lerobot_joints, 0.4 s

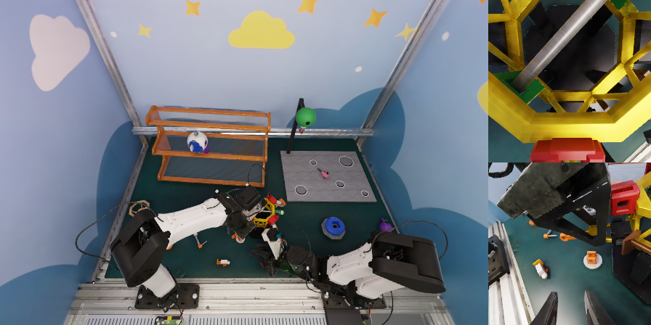R joints 73 84 11 52 12 24, 131 12 80, 46 80 -38, 76 -58 -30, 26. L joints -49 90 59 -43 0 0, 212 56 87, 19 -22 -96, -76 -65 0, 29. Camera -138 74 882, 64 -2 -77, 0 -100 2
{"right_j1.pos": 73.3, "right_j2.pos": 83.6, "right_j3.pos": 11.3, "right_j4.pos": 52.1, "right_j5.pos": 12.0, "right_j6.pos": 23.8, "right_grip.pos": 28, "left_j1.pos": -49.2, "left_j2.pos": 90.1, "left_j3.pos": 59.2, "left_j4.pos": -42.5, "left_j5.pos": 0.4, "left_j6.pos": 0.1, "left_grip.pos": 31}

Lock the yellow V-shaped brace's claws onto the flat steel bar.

{"right_j1.pos": 73.3, "right_j2.pos": 83.6, "right_j3.pos": 11.3, "right_j4.pos": 52.1, "right_j5.pos": 12.0, "right_j6.pos": 23.8, "right_grip.pos": 28, "left_j1.pos": -49.0, "left_j2.pos": 80.1, "left_j3.pos": 43.1, "left_j4.pos": -20.3, "left_j5.pos": 1.2, "left_j6.pos": 0.3, "left_grip.pos": 17}
